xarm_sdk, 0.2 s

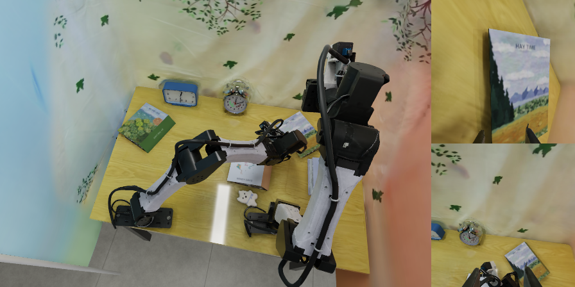R 237 -250 471, 90 0 -44, 0 -100 0, 36. L 307 -283 63, 65 -41 -64, 35 -59 73, 33. Camera -199 -29 952, 48 2 -88, 5 -100 0
right.set_servo_cartesian([236.7, -249.5, 471.4, -179.4, -64.2, -0.8])
right.set_gripper_position(334)
left.set_servo_cartesian([306.6, -282.9, 63.1, 131.1, -14.1, 46.2])
left.set_gripper_position(301)

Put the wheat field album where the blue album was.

right.set_servo_cartesian([236.6, -249.7, 471.1, -179.4, -64.1, -0.8])
right.set_gripper_position(337)
left.set_servo_cartesian([306.0, -284.8, 38.4, 132.6, -13.9, 46.4])
left.set_gripper_position(290)
